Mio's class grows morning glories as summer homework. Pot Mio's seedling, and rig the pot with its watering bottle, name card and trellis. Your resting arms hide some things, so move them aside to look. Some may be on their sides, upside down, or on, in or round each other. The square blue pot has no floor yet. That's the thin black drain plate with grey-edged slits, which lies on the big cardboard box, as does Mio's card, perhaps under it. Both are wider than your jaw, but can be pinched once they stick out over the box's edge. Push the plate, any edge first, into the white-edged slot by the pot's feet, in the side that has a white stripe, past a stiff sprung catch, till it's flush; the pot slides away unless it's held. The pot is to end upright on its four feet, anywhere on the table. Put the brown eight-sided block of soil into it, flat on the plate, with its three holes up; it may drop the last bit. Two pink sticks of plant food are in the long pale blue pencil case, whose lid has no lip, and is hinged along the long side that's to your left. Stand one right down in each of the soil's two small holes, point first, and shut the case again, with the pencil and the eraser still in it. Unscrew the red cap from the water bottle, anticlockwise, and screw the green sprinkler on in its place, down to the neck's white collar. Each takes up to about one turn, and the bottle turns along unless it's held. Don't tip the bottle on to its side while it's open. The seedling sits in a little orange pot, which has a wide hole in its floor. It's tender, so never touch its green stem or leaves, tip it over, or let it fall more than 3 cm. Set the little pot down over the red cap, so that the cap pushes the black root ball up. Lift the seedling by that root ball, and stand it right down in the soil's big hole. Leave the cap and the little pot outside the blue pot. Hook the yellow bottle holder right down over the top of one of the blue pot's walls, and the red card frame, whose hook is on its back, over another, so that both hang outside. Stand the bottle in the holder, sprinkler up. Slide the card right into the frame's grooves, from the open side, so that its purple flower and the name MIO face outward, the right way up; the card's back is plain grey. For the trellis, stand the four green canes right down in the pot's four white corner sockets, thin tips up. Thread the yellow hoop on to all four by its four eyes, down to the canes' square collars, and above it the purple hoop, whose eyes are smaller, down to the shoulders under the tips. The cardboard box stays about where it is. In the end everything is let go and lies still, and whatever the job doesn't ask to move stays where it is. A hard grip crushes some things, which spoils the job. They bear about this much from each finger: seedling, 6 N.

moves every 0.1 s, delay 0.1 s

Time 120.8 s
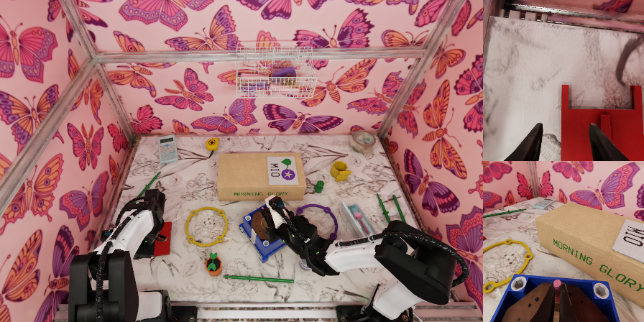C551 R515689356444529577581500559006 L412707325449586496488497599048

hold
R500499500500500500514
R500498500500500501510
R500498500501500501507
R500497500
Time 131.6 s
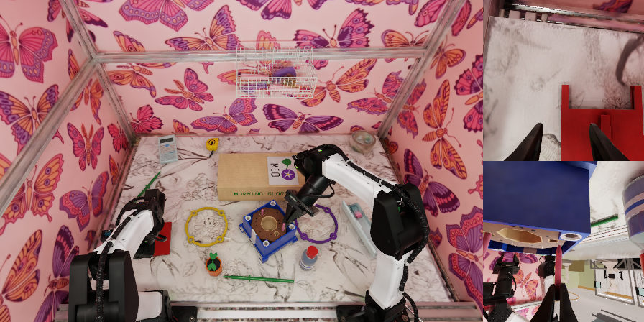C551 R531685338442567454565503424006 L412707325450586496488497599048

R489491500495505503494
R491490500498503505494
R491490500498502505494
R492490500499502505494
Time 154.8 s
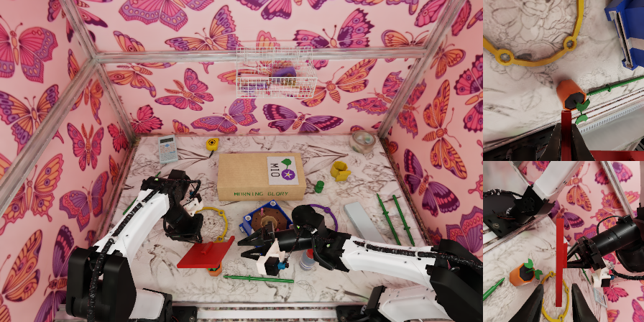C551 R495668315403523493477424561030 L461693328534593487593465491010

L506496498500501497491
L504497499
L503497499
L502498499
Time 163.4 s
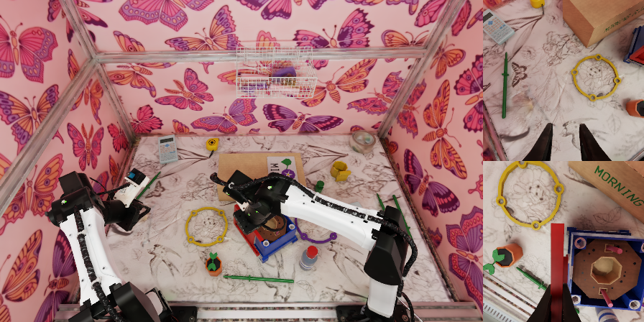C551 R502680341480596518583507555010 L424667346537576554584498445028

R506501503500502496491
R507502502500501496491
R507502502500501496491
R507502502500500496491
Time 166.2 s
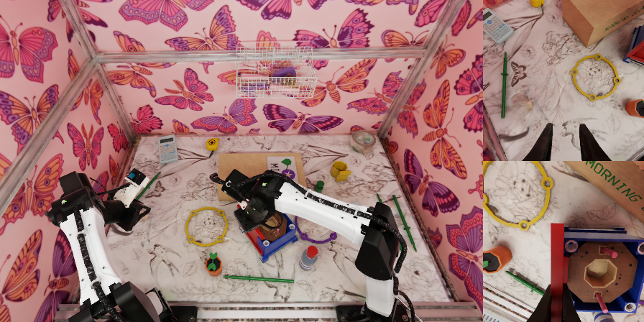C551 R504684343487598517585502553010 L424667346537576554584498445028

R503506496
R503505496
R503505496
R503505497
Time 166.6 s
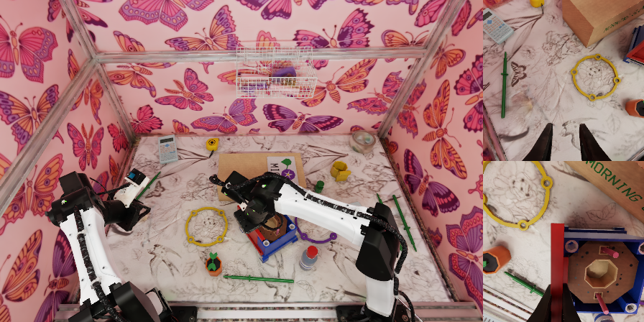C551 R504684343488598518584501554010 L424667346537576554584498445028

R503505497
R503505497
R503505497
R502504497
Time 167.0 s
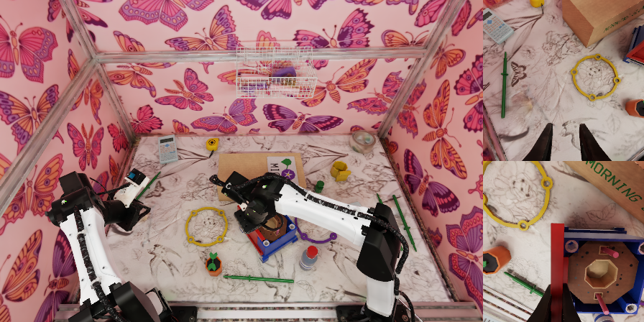C551 R504684343487598518584501554010 L424667346537576554584498445028

R502504497
R502504498
R502504498
R502504498
R502504498
R502504498
R501504498
R502504498
R502504498
R502504498499500498540
R502504498499500498540
R500502499499500499539
R494491502502500503512
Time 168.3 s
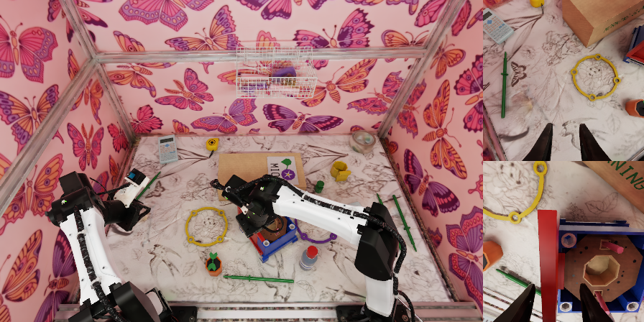C551 R506688342493599514584498554051 L424667346537576554584498445028

R492487504503500505506
R492487504503500505500
R492487504503500505500
R493488503503500505500
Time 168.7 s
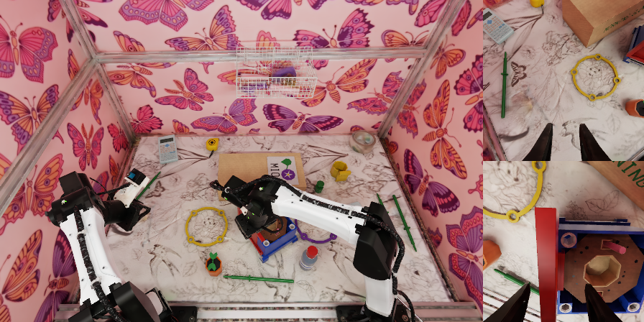C551 R506688342493599514584498554059 L424667346537576554584498445028

R498486500501500503500
R503483497500500501500
R509470491499500499500
R516461486498500496500
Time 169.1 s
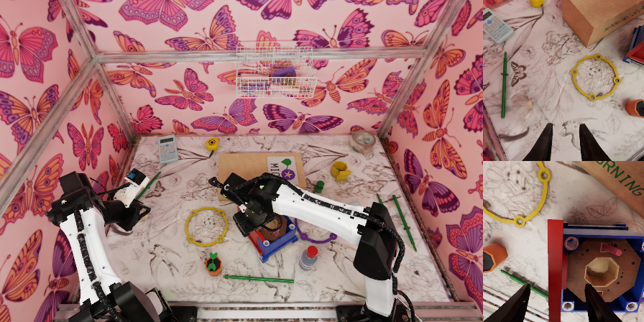C551 R504685342491598516584499554059 L424667346537576554584498445028

R516461496500502498500
R516467508502504500500
R519479530506507501500
R520485549510510502500
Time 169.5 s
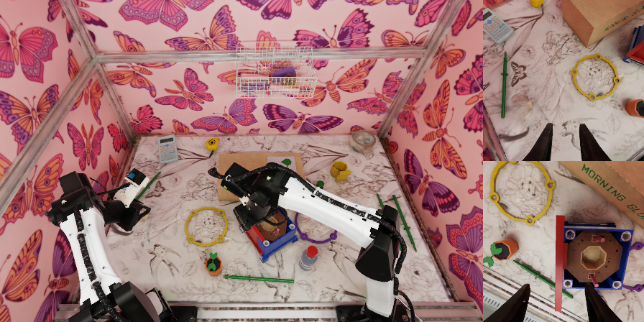C551 R505674341488598517584501554059 L424667346537576554584498445028

R526486569514514502500
R528484580517515503500
R527486586519515504500
R526493588518515503500
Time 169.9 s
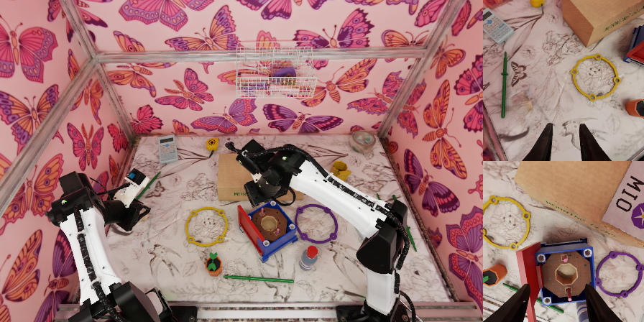C551 R512668357487595528591500542059 L424667346537576554584498445028

R523504590518514503500
R521512592519514503500
R521520590519514504500
R521525589519515504500
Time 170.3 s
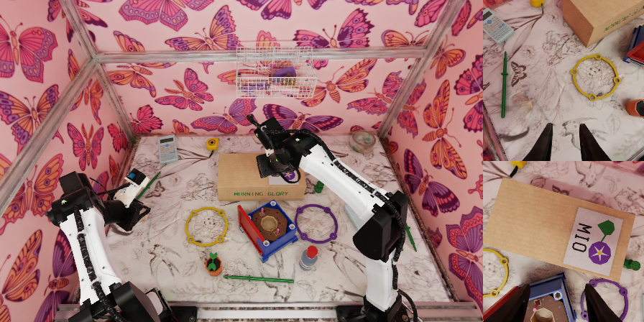C551 R523666385488587547597500523059 L424667346537576554584498445028

R523533585517515503500
R524538583516515502500
R524538570513513501500
R523534559511511500500
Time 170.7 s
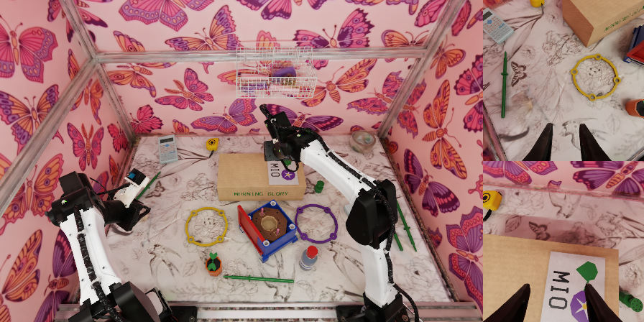C551 R530675408493579560600502509059 L424667346537576554584498445028

R518527541507508499500
R515523527504506498500
R510515518503504498500
R508508513503503499500
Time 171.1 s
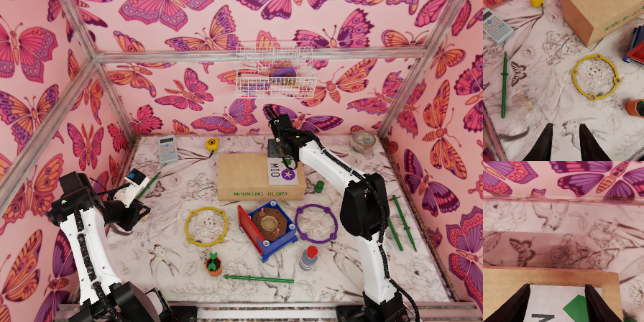C551 R535683417498577564600502502059 L424667346537576554584498445028

R507505512503503499500
R507505511503503499500
R508506510502503498500
R508506511502503498500
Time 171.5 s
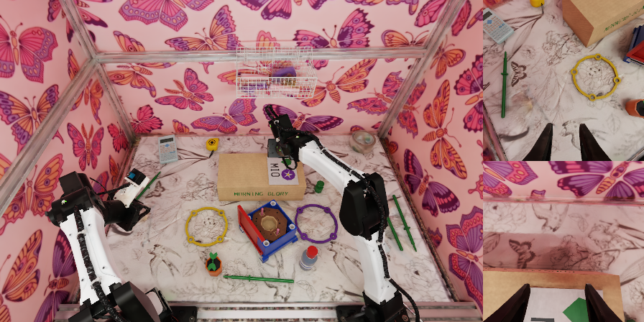C551 R535683418498576564600502502059 L424667346537576553584498446028

R507506509502502498500
R504504506
R502500503
hold
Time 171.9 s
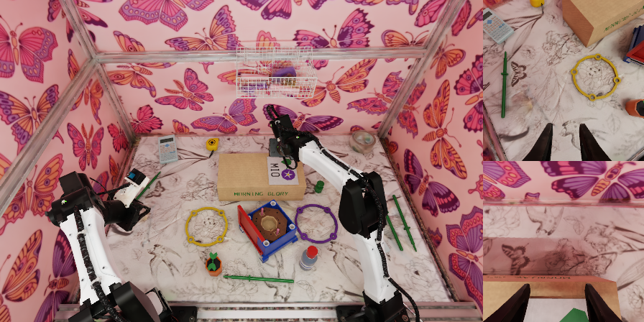C551 R537685420500575566600501499059 L424667346537576553584498446028

hold
R500502498
R500502498
R500502498
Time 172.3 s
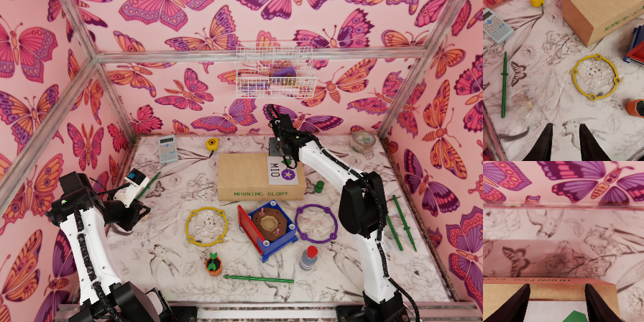C551 R537684421500575567600500499059 L424667346537576553584498446028

R500502498
R500502498
R500502498
R500502498
R499506499500500501500
R498510500
R498513501
R497511504503500502500
R495510502503500502500
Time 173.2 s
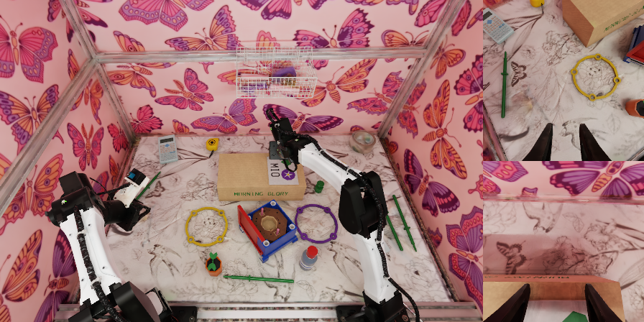C551 R537689420501576565600499499059 L424667346537576553584498446028

R495508498
R495501495502499502500
R498501490
R499501484
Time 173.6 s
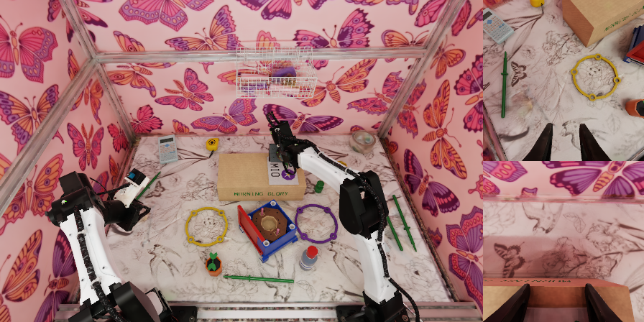C551 R537691420500574567600500499059 L424667346537576553584498446028

R499502479
R499502474
R498502471
R497503470
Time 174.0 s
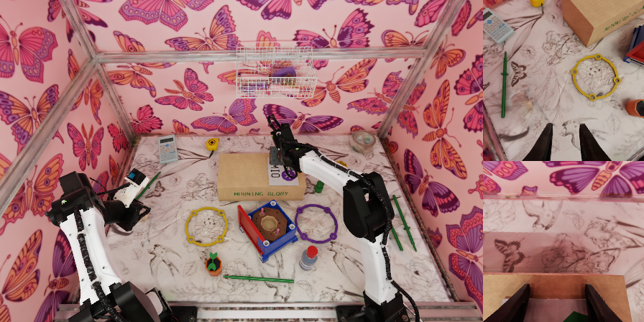C551 R538691416500573568600500499059 L424667346537576553584498446028

R497503469497500501500
R497505472496500500500
R497506475495500500500
R497506481495500500500
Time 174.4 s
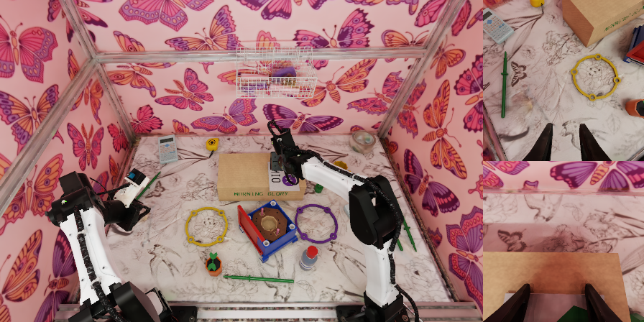C551 R538690410500572569600500499059 L424667346537576553584498446028

R498506484495499500500
R498506486495499500500
R498506487495499500500
R498506487495499500500
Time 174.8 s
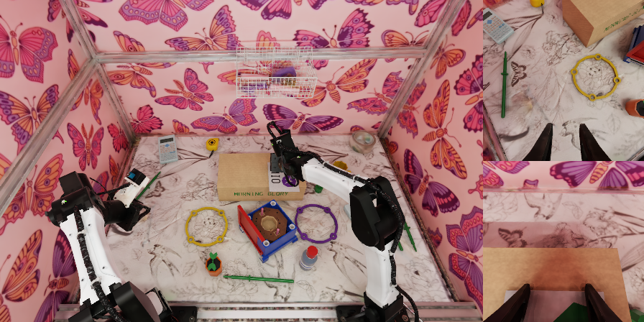C551 R538690409501572569600500499059 L424667346537576553584498446028

R498506487495499500500
R498506488495499500500
R498506490496499500500
R498506494497499500500
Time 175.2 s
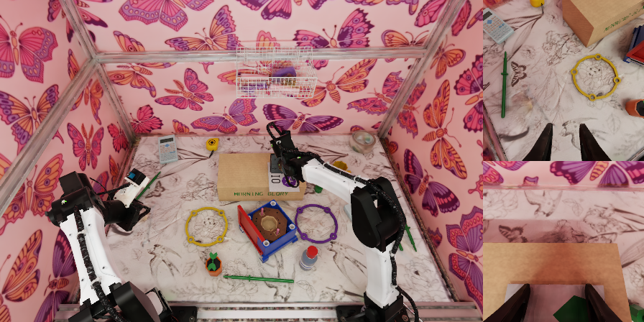C551 R537690407501573568600500499059 L424667346537576553584498446028

R499506496
R499506497
R500505498
R500505498
R500505498
R500505498
R500505498
R500505498
R500504498
R499504499
R499504499
R499504499
R499504499
R499504499
R499504499
R499504499
R499503499
R499503499
R499503499
R501498497498500499500
R502494496497500499500
R501492497
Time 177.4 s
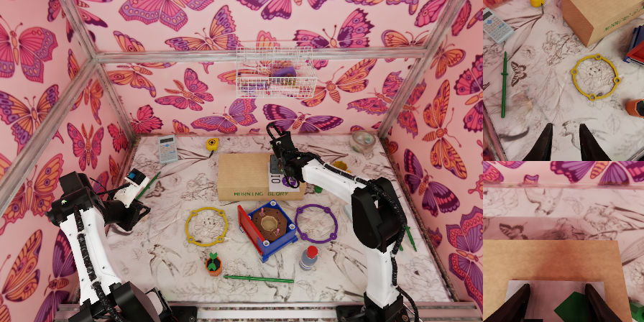C551 R537691406501574567600500499059 L424667346537576553584498446028

R499491500499500500500
R500491502
R500491504
R500491504
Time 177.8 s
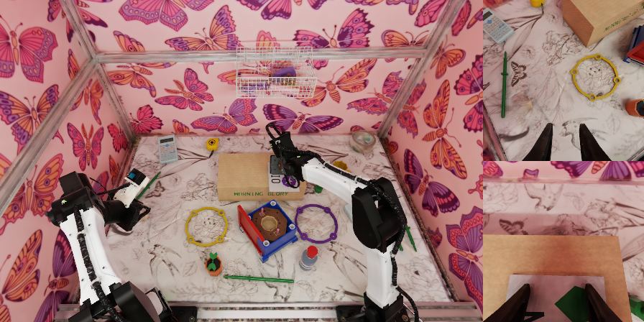C551 R537691405500576565600500499059 L424667346537576553584498446028

R500491504
R500491504
R500491504
R500491505
R500491505503500500500
R501492506503500500500
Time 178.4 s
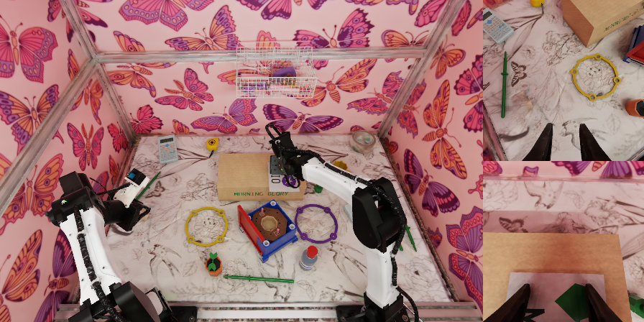C551 R537691405500577564600500499059 L424667346537576553584498446028

R501492506504500500500
R500492506504500500500
R500492506503500501500
R500493506503500501500
R500493506503500501500
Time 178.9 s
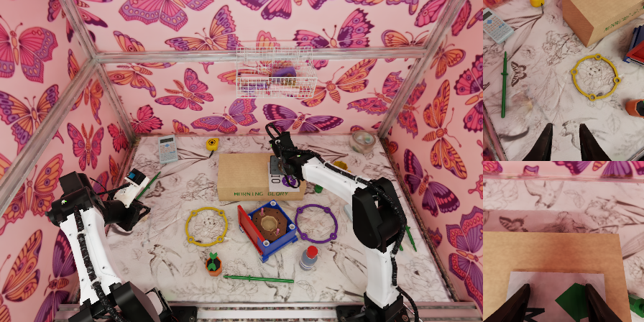C551 R537691405500577564600500500059 L424667346537576553584498446028

R500493505503501501500
R500493505503501501500
R500493505503501501500
R500493505503501501500
R500493505503501501500
R499493505503501502500
R499494504503501501500
R499494504503501501500
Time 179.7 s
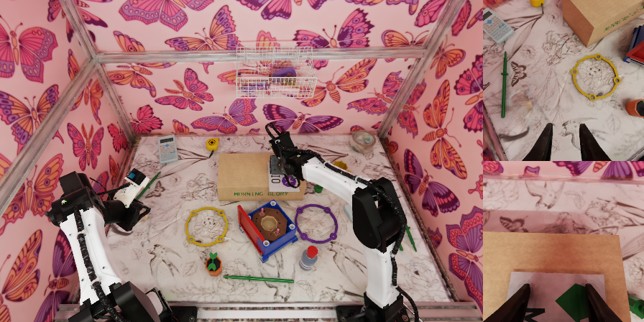C551 R537690405500577564600500500059 L424667346537576553584498446028

R500495503
R501496502
R501497501
R501498500
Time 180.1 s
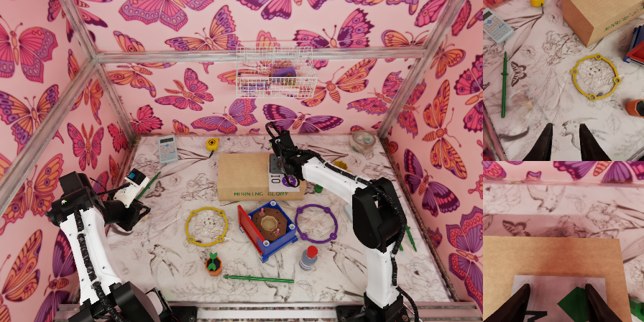C551 R536689406500576565600500500059 L424667346537576553584498446028

R501498500
hold
hold
R502490497501502504494
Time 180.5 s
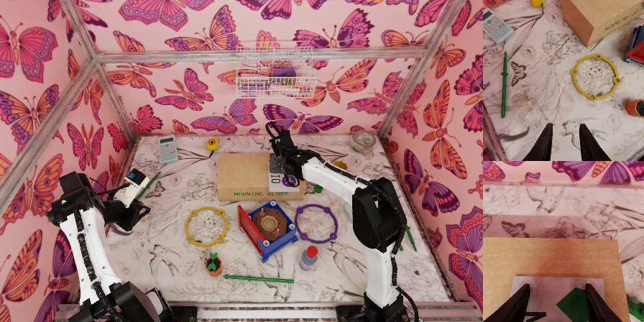C551 R537689406500575566600500500059 L424667346537576553584498446028

R503482495501503508494
R500471491508506522500
R496461486515508535500
R498463478515510542500
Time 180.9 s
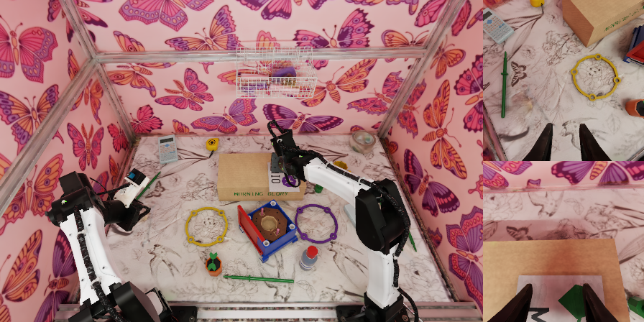C551 R537687405499574567600505497054 L424667346537576553584498446028

R498465478515511546500
R498469477513510547500
R499472474511508548500
R500471473510506548500
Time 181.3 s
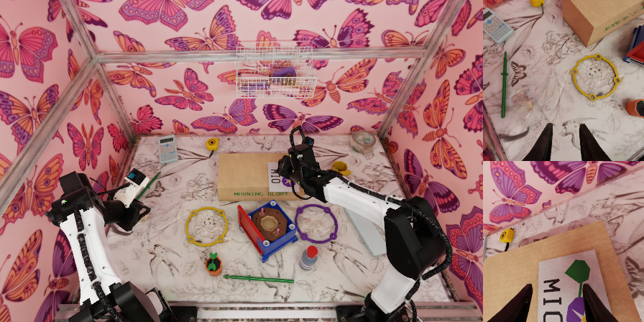C551 R540680394481558579588546487054 L424667346537576553584498446028

R500469472510504549500
R500468470509502549500
R499469469509499550500
R500472468510497550500
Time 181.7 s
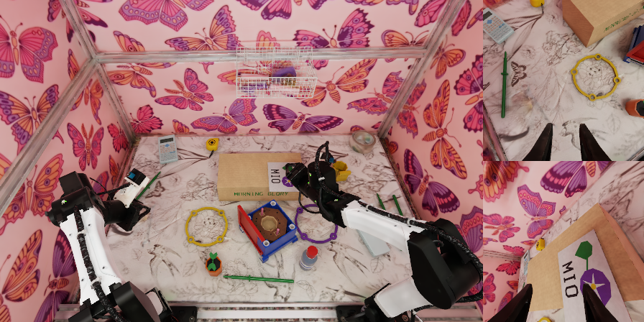C551 R542676384467540585559580485054 L424667346537576553584498446028

R502474467511495550500
R502483470511494545500
R502487472512494542500
R501500479510495532500
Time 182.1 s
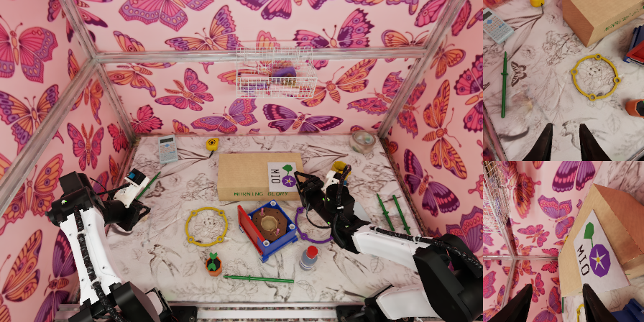C551 R545677375456518588519598490054 L424667346537576553584498446028

R500514485508495523500
R499522490504496513500
R500523493501497507500
R499512493500497503500
